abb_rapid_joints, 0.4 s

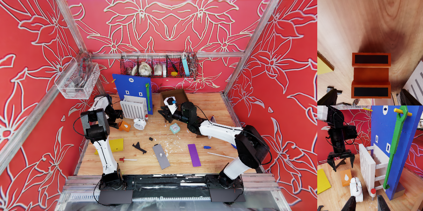R joints 40 92 56 26 -20 -4, 344 49 256, 51 85 -16, 86 -51 0, 29. L joints 13 120 96 -73 13 -65, 371 352 80, -5 -25 -97, 98 -18 0, 81. Camera -153 63 862, 66 0 -75, -1 -100 -1
T_ROB_R: MoveAbsJ [39.7,91.8,56.0,26.3,-20.4,-3.6], vmax, fine, tool0;
T_ROB_R: g_MoveTo 29.3;
T_ROB_L: MoveAbsJ [13.0,119.7,95.9,-72.7,13.3,-65.5], vmax, fine, tool0;
T_ROB_L: g_MoveTo 80.7;

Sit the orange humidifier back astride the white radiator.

T_ROB_R: g_MoveTo 29.9;
T_ROB_L: MoveAbsJ [11.8,119.8,93.5,-69.1,13.4,-66.7], vmax, fine, tool0;
T_ROB_L: g_MoveTo 81.8;
